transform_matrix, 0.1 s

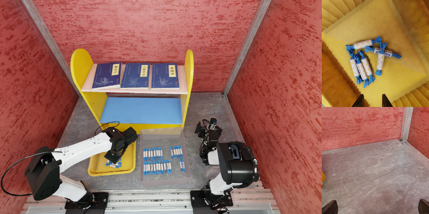R 372 -344 115, 95 -21 -23, -23 -97 -5, 93. L 196 180 99, 14 28 -95, 88 -47 -1, 21. Camera -118 -62 887, 63 0 -77, -1 -100 -1
right matrix: 0.212 -0.228 0.950 0.372 -0.097 -0.972 -0.212 -0.344 0.973 -0.047 -0.228 0.115; gripper: 0.093
left matrix: 0.450 0.882 0.138 0.196 0.837 -0.471 0.277 0.180 0.310 -0.009 -0.951 0.099; gripper: 0.021

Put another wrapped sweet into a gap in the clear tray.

right matrix: 0.211 -0.229 0.950 0.372 -0.098 -0.972 -0.212 -0.344 0.973 -0.049 -0.228 0.115
left matrix: 0.428 0.895 0.125 0.192 0.853 -0.446 0.270 0.188 0.298 -0.009 -0.955 0.091
